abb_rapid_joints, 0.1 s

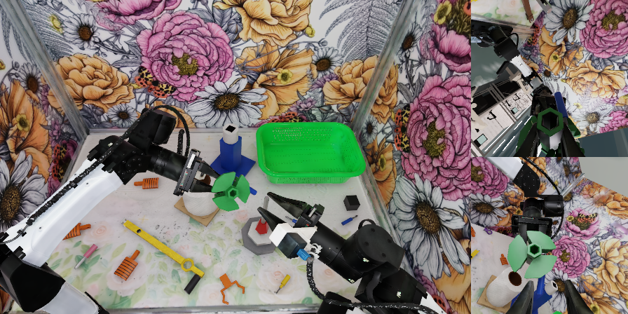R joints 52 26 46 -12 1 -46, 141 -121 399, 61 78 13, 48 -50 72, 33. L joints -35 90 97 -51 63 -99, 213 -28 362, -25 -92 -31, 68 -39 61, 22. Camera -145 -50 876, 65 -1 -76, -2 -100 0
T_ROB_R: MoveAbsJ [52.4,25.7,45.6,-12.0,0.5,-46.1], vmax, fine, tool0;
T_ROB_R: g_MoveTo 32.9;
T_ROB_L: MoveAbsJ [-35.0,90.2,97.2,-50.5,62.7,-99.4], vmax, fine, tool0;
T_ROB_L: g_MoveTo 21.8;

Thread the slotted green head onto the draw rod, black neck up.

T_ROB_R: MoveAbsJ [52.6,21.6,38.4,-1.9,3.2,-50.9], vmax, fine, tool0;
T_ROB_R: g_MoveTo 33.3;
T_ROB_L: g_MoveTo 0.0;
